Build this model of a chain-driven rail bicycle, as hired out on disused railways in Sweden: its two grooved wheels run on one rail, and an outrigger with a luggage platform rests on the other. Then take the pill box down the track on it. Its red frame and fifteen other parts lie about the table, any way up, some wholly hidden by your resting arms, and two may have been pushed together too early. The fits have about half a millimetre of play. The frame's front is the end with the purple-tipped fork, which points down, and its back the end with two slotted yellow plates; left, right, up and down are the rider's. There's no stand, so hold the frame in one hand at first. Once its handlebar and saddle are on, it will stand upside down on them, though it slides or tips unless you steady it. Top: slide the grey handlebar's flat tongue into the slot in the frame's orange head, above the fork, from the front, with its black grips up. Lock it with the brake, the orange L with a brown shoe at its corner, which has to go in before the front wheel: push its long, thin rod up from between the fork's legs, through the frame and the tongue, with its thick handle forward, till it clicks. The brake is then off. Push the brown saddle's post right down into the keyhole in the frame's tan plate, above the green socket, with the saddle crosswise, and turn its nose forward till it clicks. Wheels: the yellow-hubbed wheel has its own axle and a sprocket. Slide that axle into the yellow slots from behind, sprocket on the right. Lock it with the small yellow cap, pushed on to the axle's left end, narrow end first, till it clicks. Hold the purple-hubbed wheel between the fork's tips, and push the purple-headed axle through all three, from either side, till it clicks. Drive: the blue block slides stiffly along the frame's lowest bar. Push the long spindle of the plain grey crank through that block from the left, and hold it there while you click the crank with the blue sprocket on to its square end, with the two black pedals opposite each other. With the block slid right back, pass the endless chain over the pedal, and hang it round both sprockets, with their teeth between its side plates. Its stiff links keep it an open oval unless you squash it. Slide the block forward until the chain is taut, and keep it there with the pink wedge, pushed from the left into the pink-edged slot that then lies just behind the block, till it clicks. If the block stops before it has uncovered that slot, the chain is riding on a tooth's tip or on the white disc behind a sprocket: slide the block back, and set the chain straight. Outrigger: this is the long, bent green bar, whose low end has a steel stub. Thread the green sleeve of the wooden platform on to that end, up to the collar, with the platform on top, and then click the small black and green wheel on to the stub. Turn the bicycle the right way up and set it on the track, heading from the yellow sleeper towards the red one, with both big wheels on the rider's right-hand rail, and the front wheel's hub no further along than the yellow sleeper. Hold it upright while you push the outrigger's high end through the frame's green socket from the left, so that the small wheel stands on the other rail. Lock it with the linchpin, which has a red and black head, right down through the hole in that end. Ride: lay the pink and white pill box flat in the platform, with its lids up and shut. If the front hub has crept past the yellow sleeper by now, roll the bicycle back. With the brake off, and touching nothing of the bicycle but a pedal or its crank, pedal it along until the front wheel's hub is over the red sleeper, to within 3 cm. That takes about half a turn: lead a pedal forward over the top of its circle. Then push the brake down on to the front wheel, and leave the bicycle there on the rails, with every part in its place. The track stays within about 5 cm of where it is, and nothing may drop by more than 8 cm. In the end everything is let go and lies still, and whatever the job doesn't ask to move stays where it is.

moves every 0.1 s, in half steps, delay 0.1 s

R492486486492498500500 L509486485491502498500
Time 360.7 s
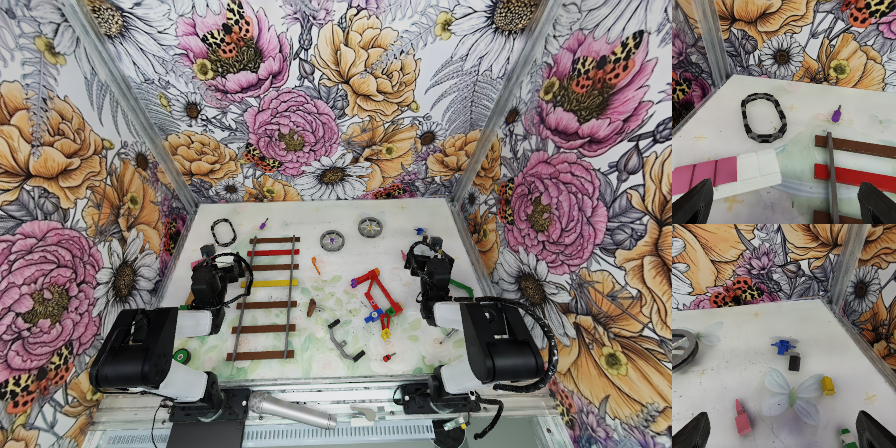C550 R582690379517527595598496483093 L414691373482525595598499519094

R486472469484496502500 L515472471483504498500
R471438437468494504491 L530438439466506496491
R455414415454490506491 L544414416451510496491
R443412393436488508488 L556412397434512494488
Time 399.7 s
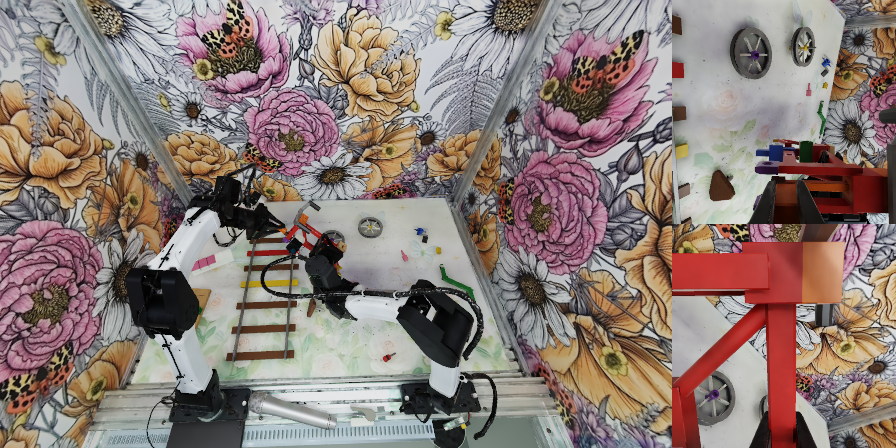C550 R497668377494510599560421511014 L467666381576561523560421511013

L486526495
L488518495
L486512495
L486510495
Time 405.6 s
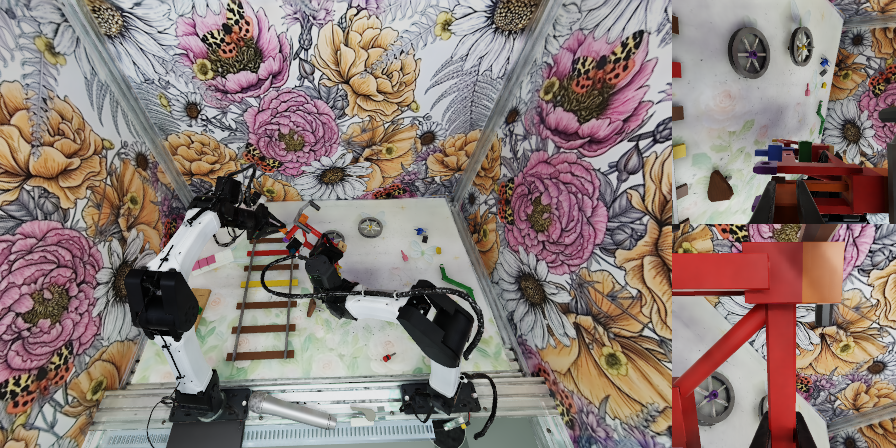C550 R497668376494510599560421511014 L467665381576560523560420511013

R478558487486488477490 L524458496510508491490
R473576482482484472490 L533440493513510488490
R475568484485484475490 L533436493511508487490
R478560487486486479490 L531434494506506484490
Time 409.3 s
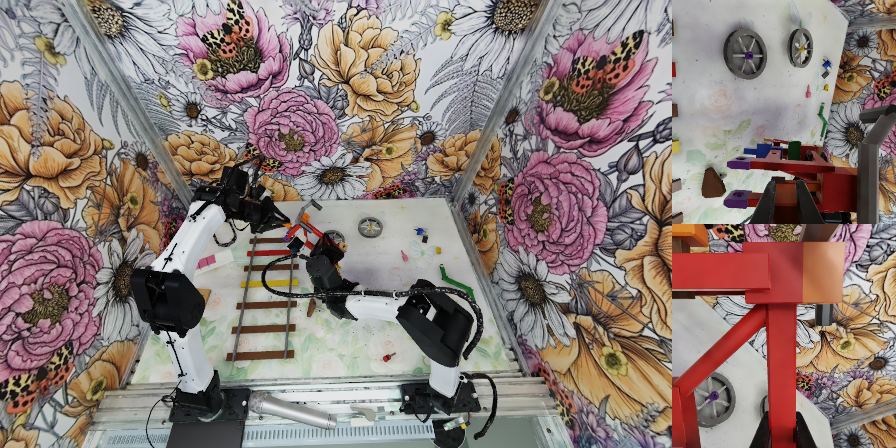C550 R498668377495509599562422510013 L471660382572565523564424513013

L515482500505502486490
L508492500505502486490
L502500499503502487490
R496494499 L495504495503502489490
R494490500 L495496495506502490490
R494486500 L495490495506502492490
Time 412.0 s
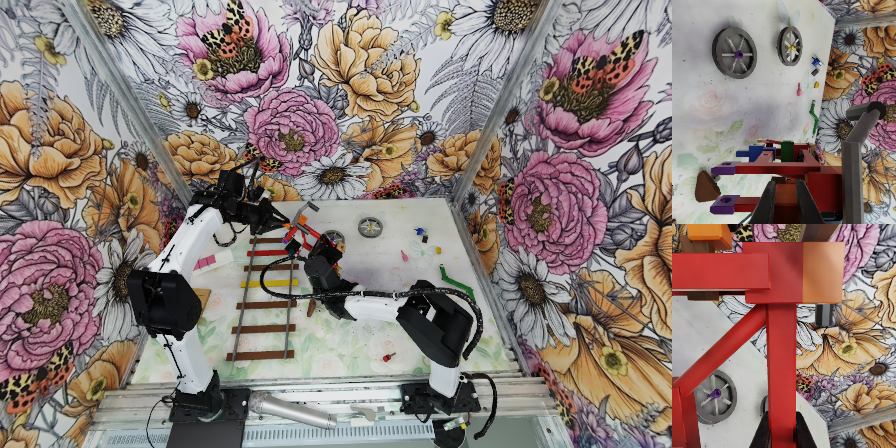C550 R496668376494511599559420513014 L471660382577559523559420510013

R502496499 L498506501
R502494499 L498506501
R502494499 L498504501
R502494499 L498504501
R502494499 L498502499
R502494499 L498500499501498502490
R502494499 L499496498502498501490
R500494500 L499494498
R502494499 L498494499
R502494499 L498494499
R502494499 L498494499
R500494500 L498494499
R502494499 L498494499
R502494501 L498496499
R493520496496496493490 L507478496507502496490
R482542488491490482490 L517462494512506491490
R475566482485484473490 L527440491516508490490
R472590478480480464490 L538420488519512487490
R474588480480480464490 L540418488517510485490
R474588480480480464490 L542416487514508482490
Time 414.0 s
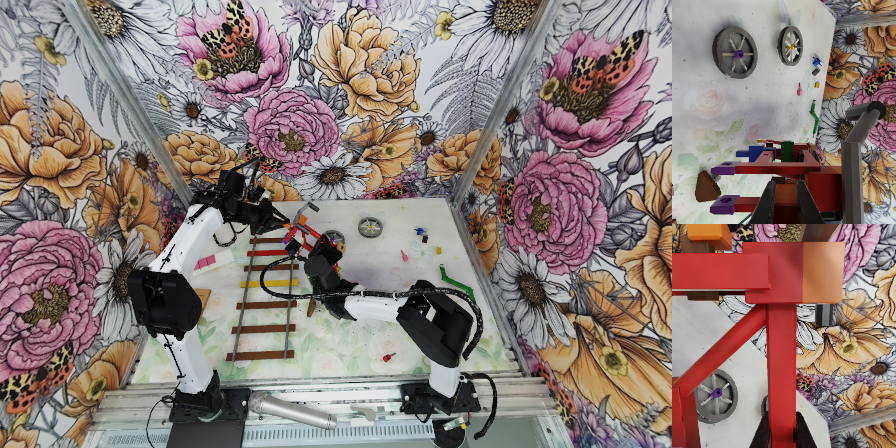C550 R496668376494511599559420512014 L471660382577560523559420510013

R474592480480480462490 L544418486515510478490
R472594480480480462490 L544418486518512475490
R472592480480480464490 L544414486521514478490
R472590480480480464490 L546410488524516479490
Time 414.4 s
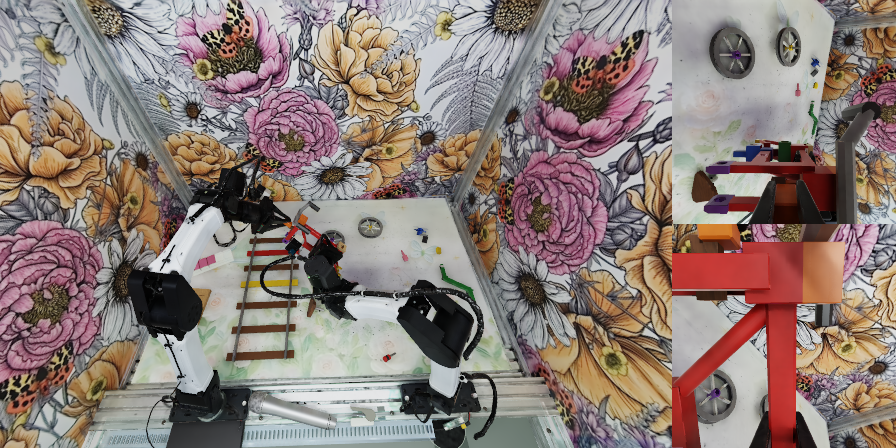C550 R497668376494511599559420512014 L472659382577560524559420511013

R474588480481480466490 L545412488521516484490
R475586482481482468490 L545410488518514489490
R479582483481484468490 L545414488516512483490
R483586484479484466490 L543428489513510478490
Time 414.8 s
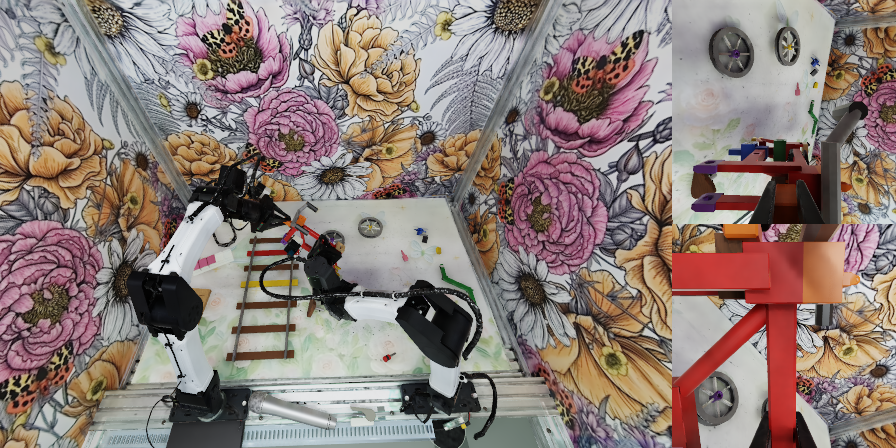C550 R496668376492510599559420513014 L472656381575561524561421511013

R483590484478486464490 L541438489515512471490
R483590484478486464490 L541438489519514468490
R483584484480486464490 L541430491522516472490
R483572484483484467490 L543414491524516479490
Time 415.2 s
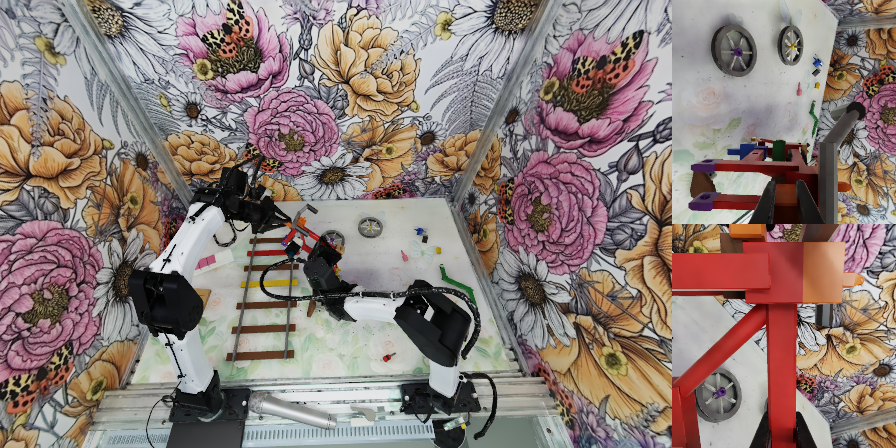C550 R496671376492512599558420514014 L472659382576561523560421513013

R494532493491492482490 L530430494519510487490
R507498502499500496490 L518456499513506495490
R512488505502504499490 L513468503511504495490
R517474508503508505490 L507480504508502498490
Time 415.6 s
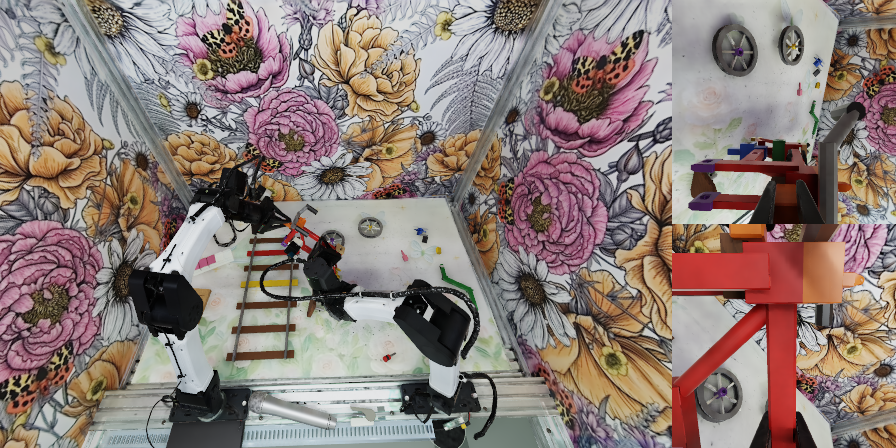C550 R495671376492512599558420514013 L472659381576561523560421513013

R517476508503508505490 L507478502508502498490
R517476508503508505490 L509478504508502498490
R517476508503508505490 L509478502508502498490
R517476508503508505490 L509478502508502498490
R517476508503508505490 L509478502508502498490
R517476508503508505490 L509478502508502498490
R517476508503506505490 L509478502508502498490
R517476508503506505490 L507480502508502498490
R514478507503506505490 L507482502508502498490
R509484504503506503490 L502488501
R505488503503504503490 L500490500
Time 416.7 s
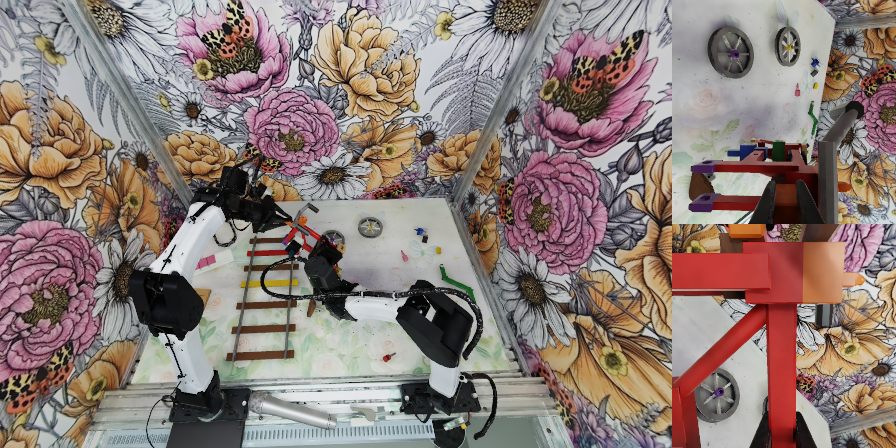C550 R496669376493512599558420514013 L473658382576561524560421511013

R505488503503504505490 L500490500
R505488503503502505490 L500492500
R502490501503502505490 L500492500
R500490500 L500494500
R500490500 L500492500
R502490501 L500494500
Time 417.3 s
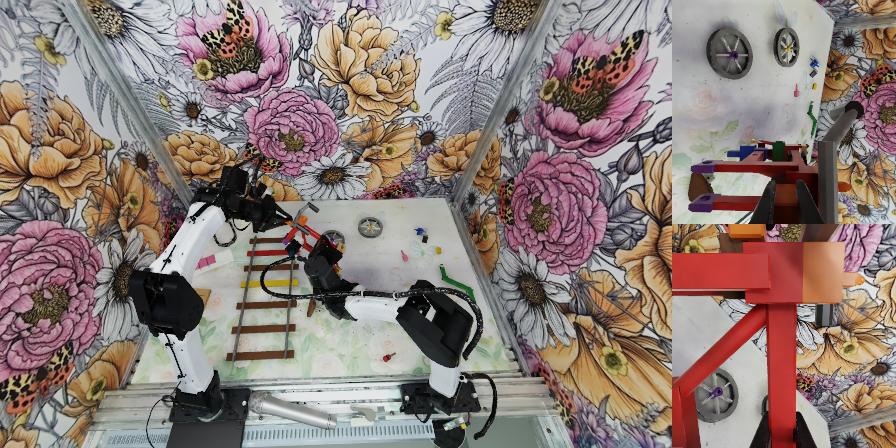C550 R496669376493511599558420513013 L473657382576560524560421511013

R502492501 L499496498
R500494500
R500494500
hold
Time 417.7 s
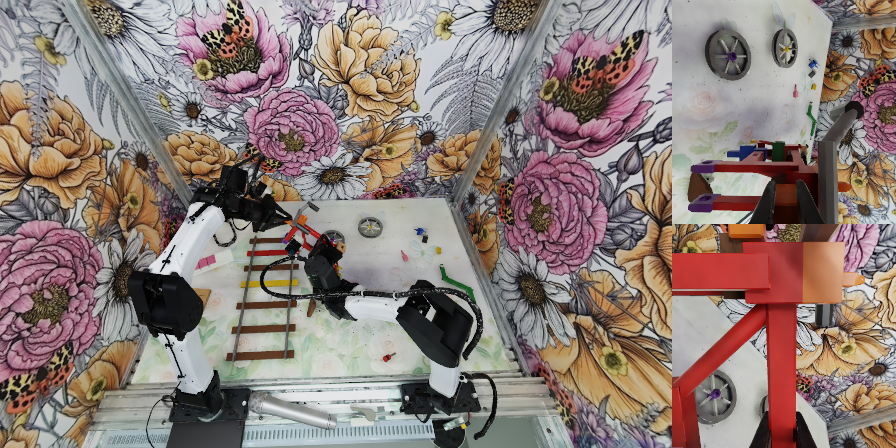C550 R496668376494511599558420512013 L473656382576560525560420510013

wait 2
L500502500500500500514
L498502501501500502512
L498504501501500502510
L498512499492498502500
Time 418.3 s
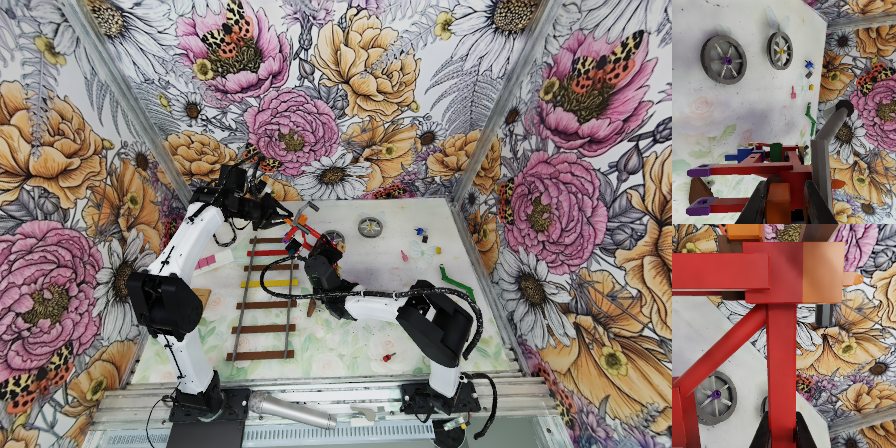C550 R496668376493510599560421512013 L474655382577559526560420505024

L491512496490496501500
L482506494488496501500
L466494488488496501500
L454480481490496501500
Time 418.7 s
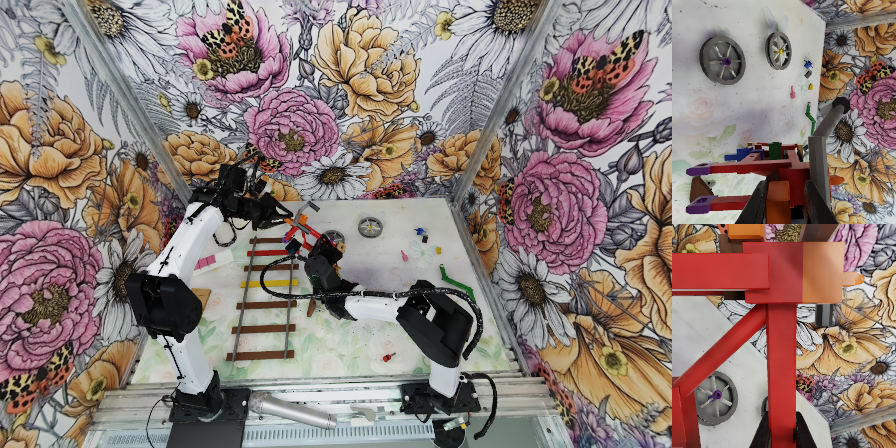C550 R496668376493510599560421512014 L473654382577559526560420504024

L447478479490496503500
L450480474487498505500
R511494495502502506490 L466490474487500505500
R520488491502504516490 L482502478486500504500
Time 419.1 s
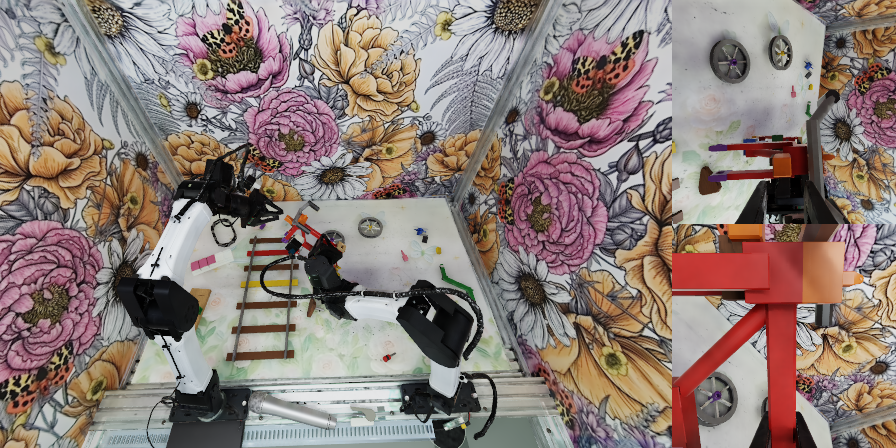C550 R496668376493510599561421512014 L467648380576559527561421504024

R544472480504506538490 L490522484484498502500
R568464468504510557490 L491524490484498502500
R589462460505512575490 L490522494486496502500
R599460460506514587490 L490522494486496502500
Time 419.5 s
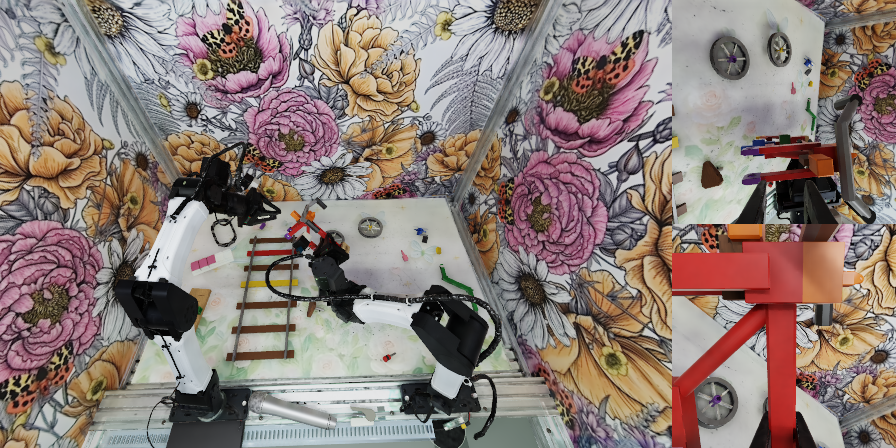C550 R502662373494507600573433509014 L466647379576560526561421504024

R603468459508514595490 L491520498488496501500
R602476457509514597490 L494518500490496501500
R596486454509510599490 L496516501492498500500
R587488455509506597490 L499514502494498500500
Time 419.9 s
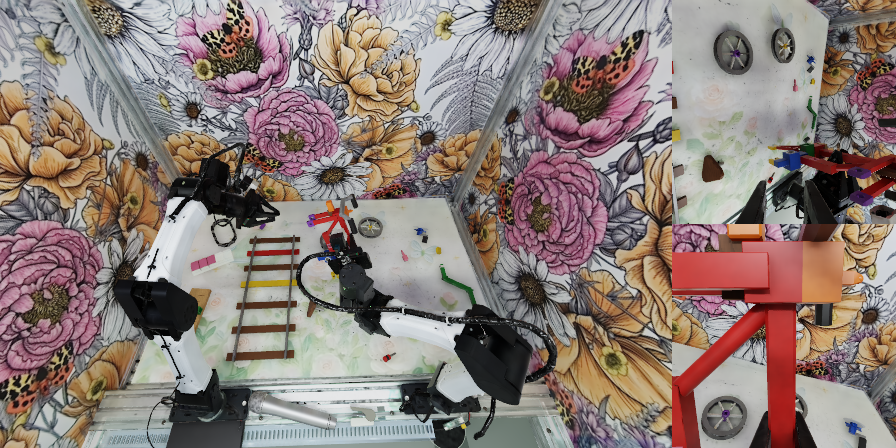C550 R518653365499499600596472501014 L465648378575561525561421507024

R567482454507500597490 L499514504
R548476454507492597490 L499512504
R532474455506486596490 L518532491489502513500
R519482456503480590490 L535550476482504527500
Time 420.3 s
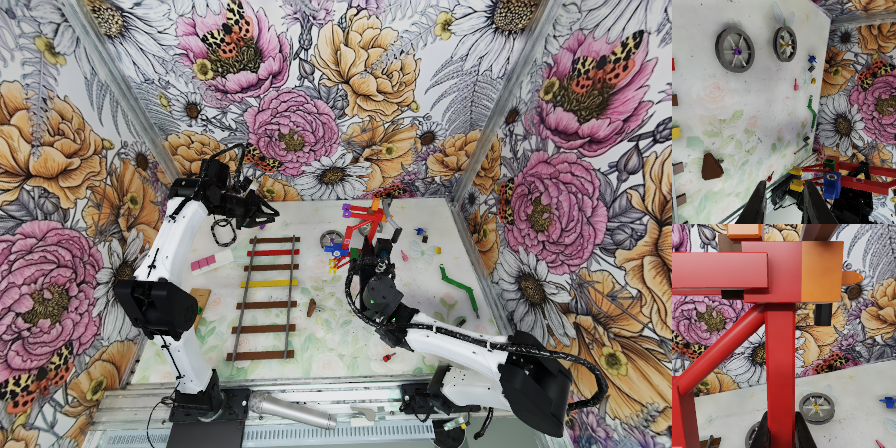C550 R530643357502491600597525500014 L465649377575561524561421509024

R509492456499474585490 L559578456475506548500
R503498456498470581490 L581594440475510562500
R503506458495468578490 L578596428480510575500
R498510459494464574490 L563596426486508582500
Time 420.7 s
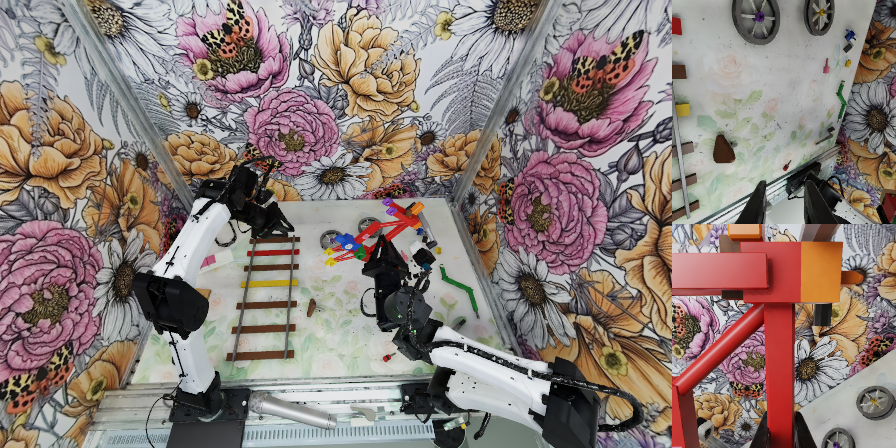C550 R537632349500482598570570512014 L477660369562578510576437513024

R496514460494462572490 L541598427496506588500
R492518461493458570490 L526602431505506590500
R489522464493456568490 L512612435515508589500
R487524466492456566490 L504624435521510590500
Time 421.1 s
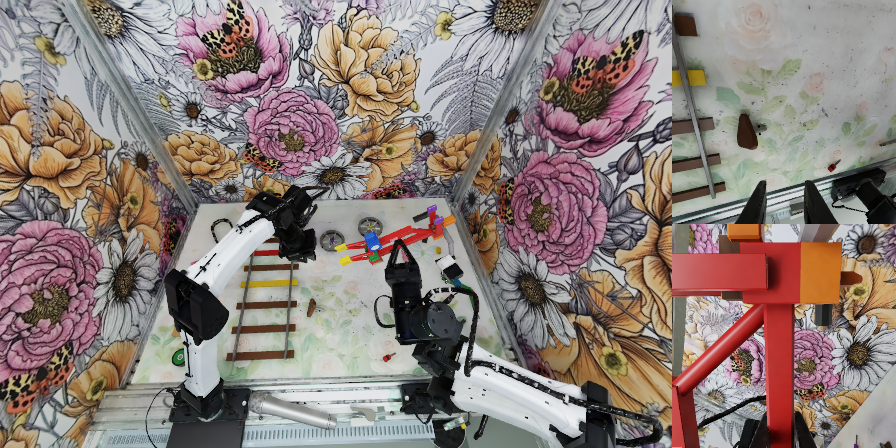C550 R543625340496476597526593524014 L490675355529596501596471505024

R483528467491454562490 L496622443532514585500
R480530470491454560490 L496608452543518580500
R474534478491458544490 L490584463551520569500
R464540489491464527490 L489564474555520560500
